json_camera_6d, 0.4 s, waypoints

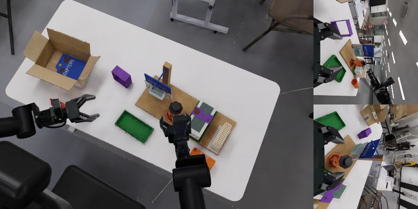R 69 47 1207, -11 -63 77, 99 -13 3, 81. L -256 7 1275, 96 -23 18, 27 92 -30, 75. Camera 1340, 0 -31 -95
{"right": {"position": [0.069, 0.047, 1.207], "rotation": [-0.082, -0.766, -0.638, 0.990, -0.135, 0.034], "gripper": 0.081}, "left": {"position": [-0.256, 0.007, 1.275], "rotation": [0.097, -0.332, -0.938, 0.273, 0.915, -0.296], "gripper": 0.075}}

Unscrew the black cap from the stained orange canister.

{"right": {"position": [0.091, 0.045, 1.204], "rotation": [-0.128, -0.783, -0.608, 0.975, -0.210, 0.065], "gripper": 0.082}, "left": {"position": [-0.256, 0.007, 1.275], "rotation": [0.097, -0.332, -0.938, 0.273, 0.915, -0.296], "gripper": 0.076}}
